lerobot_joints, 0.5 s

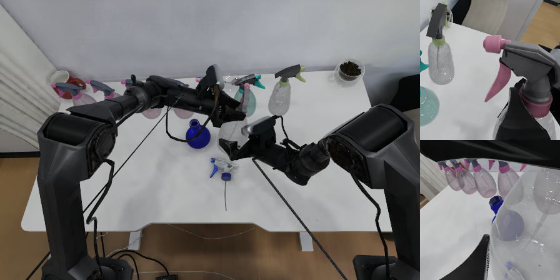R joints 31 131 -47 -17 -59 28, 373 -3 164, 61 70 -38, 58 -72 -39, 84. L joints -16 130 -88 -77 60 104, 402 -21 249, -1 -89 -46, -95 -13 28, 33. Camera 2 -1 850, 47 9 -88, 0 -100 -10
{"right_j1.pos": 31.1, "right_j2.pos": 131.4, "right_j3.pos": -46.8, "right_j4.pos": -17.2, "right_j5.pos": -58.9, "right_j6.pos": 27.8, "right_grip.pos": 84, "left_j1.pos": -16.0, "left_j2.pos": 130.5, "left_j3.pos": -87.6, "left_j4.pos": -76.8, "left_j5.pos": 59.6, "left_j6.pos": 103.8, "left_grip.pos": 33}

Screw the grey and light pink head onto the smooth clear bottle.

{"right_j1.pos": 31.1, "right_j2.pos": 131.6, "right_j3.pos": -46.6, "right_j4.pos": -16.8, "right_j5.pos": -59.6, "right_j6.pos": 27.7, "right_grip.pos": 43, "left_j1.pos": -16.9, "left_j2.pos": 130.5, "left_j3.pos": -87.8, "left_j4.pos": -77.9, "left_j5.pos": 58.4, "left_j6.pos": 104.1, "left_grip.pos": 0}
